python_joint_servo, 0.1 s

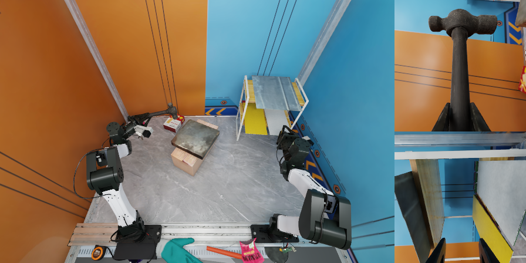R joints -15 77 35 37 -6 90, 414 -396 249, 99 -16 -7, -7 1 -100, 36. L joints 16 113 64 64 61 71, 501 296 270, 69 -71 13, 2 -16 -99, 21. Camera -108 28 879, 63 1 -77, 0 -100 -1
right.servo_j([-0.266, 1.346, 0.617, 0.654, -0.106, 1.571])
right.gripper.move(0.036)
left.servo_j([0.285, 1.968, 1.123, 1.118, 1.063, 1.231])
left.gripper.move(0.021)

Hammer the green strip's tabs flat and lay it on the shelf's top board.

right.servo_j([-0.343, 1.473, 0.533, 0.938, -0.235, 1.563])
right.gripper.move(0.035)
left.gripper.move(0.000)
